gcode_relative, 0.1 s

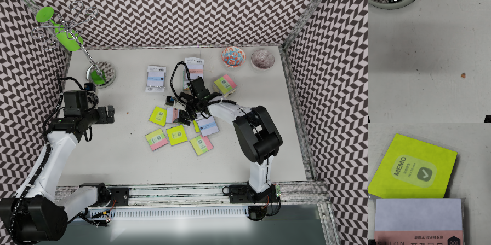R 361 3 33, 10 66 -74, 99 -12 3, 94. L 327 305 137, 56 0 -83, 0 -100 0, 94. Camera 3 -25 891, 34 0 -94, -2 -100 0

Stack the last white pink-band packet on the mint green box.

T1 G91 G1 X0.4 Y-0.3 Z0.3 A0.0 B0.0 C0.0 S94.6
T2 G91 G1 X0.0 Y0.0 Z0.0 A0.0 B0.0 C0.0 S94.6
